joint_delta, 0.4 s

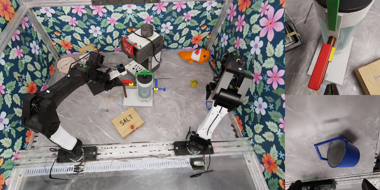R joints -30 110 86 -83 5 -14, 241 -460 96, -31 8 -95, -26 -97 1, 74. L joints -24 90 73 -41 36 44, 317 63 184, 15 -69 -71, -98 -21 0, 0. Camera -188 -35 875, 53 -2 -85, -5 -100 -1

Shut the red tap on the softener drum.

R544512497515557320506 L497505495512512508500
